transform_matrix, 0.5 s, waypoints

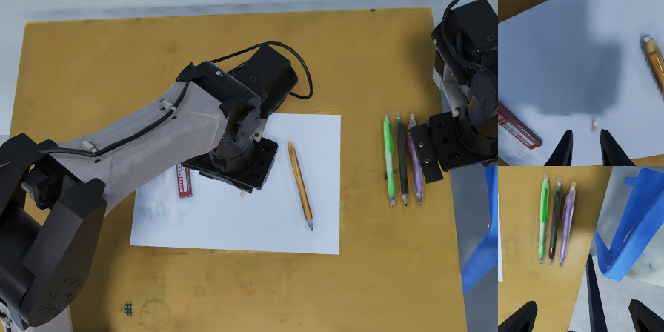R 269 -193 115, 2 0 -100, 22 -97 1, 92. L 279 93 38, 1 0 -100, -37 -93 -1, 28. Camera -6 15 871, 34 7 -94, 1 -100 -7
right matrix: 0.974 0.225 0.024 0.269 0.225 -0.974 -0.002 -0.193 0.023 0.007 -1.000 0.115; gripper: 0.092
left matrix: 0.929 -0.371 0.010 0.279 -0.371 -0.929 0.002 0.093 0.008 -0.006 -1.000 0.038; gripper: 0.028

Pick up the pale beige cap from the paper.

right matrix: 0.974 0.227 -0.022 0.264 0.227 -0.974 -0.012 -0.185 -0.024 0.007 -1.000 0.102
left matrix: 0.929 -0.368 -0.019 0.273 -0.368 -0.930 0.011 0.093 -0.022 -0.004 -1.000 0.025
